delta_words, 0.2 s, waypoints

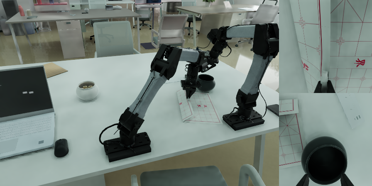R 416 467 1059, -25 94 22, 20 -17 96, 47. L 284 570 882, -1 100 -1, 100 1 -8, 8. Camera 631, 0 53 85, 100 -1 0

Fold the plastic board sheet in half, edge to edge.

R tipaway 0 open 1 L left 18 up 47 away 7 tipaway 4 cw 1 tipright 4 close 8
